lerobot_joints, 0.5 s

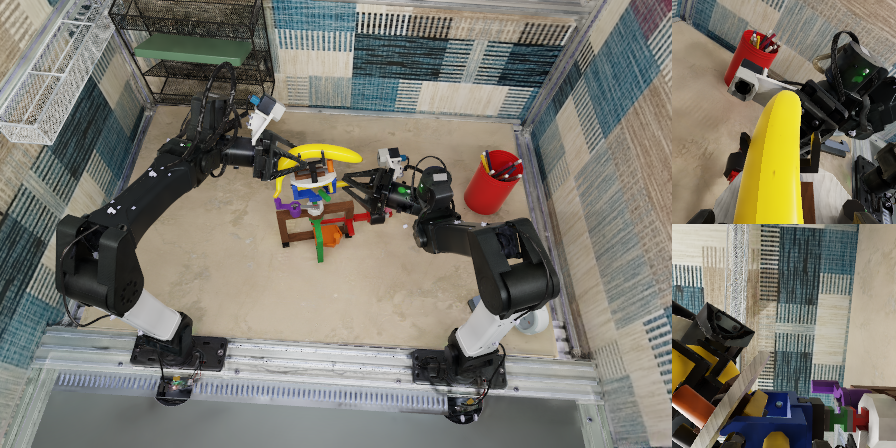R joints 19 95 39 59 -56 89, 332 -42 218, 25 97 1, 3 0 -100, 32. L joints -15 87 70 -16 65 1, 334 64 291, 11 -97 -23, -83 -22 51, 63. Camera -184 -28 946, 49 1 -87, 6 -100 2
{"right_j1.pos": 18.8, "right_j2.pos": 95.1, "right_j3.pos": 38.9, "right_j4.pos": 58.7, "right_j5.pos": -56.3, "right_j6.pos": 89.5, "right_grip.pos": 35, "left_j1.pos": -14.5, "left_j2.pos": 87.0, "left_j3.pos": 70.0, "left_j4.pos": -16.0, "left_j5.pos": 65.3, "left_j6.pos": 0.6, "left_grip.pos": 69}

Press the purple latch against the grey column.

{"right_j1.pos": 13.4, "right_j2.pos": 92.4, "right_j3.pos": 35.0, "right_j4.pos": 60.3, "right_j5.pos": -61.2, "right_j6.pos": 90.0, "right_grip.pos": 36, "left_j1.pos": -8.6, "left_j2.pos": 85.8, "left_j3.pos": 72.4, "left_j4.pos": -27.7, "left_j5.pos": 69.9, "left_j6.pos": 9.6, "left_grip.pos": 70}
